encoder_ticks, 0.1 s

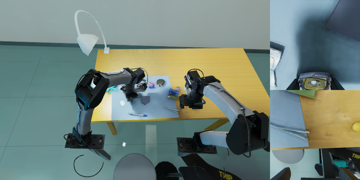R joints 15 74 53 -69 0 15, 189 -254 104, -1 1 -100, 1 -100 -1, 69. L joints -41 117 79 -53 0 22, 280 76 15, -1 2 -100, -89 -46 0, 46. Camera -160 31 873, 50 1 -86, 4 -100 1
2219,2888,2652,1265,2052,2217,69,1587,3374,2949,1447,2053,2297,46

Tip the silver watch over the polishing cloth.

2219,2888,2652,1265,2052,2217,70,1587,3356,2971,1409,2053,2298,41
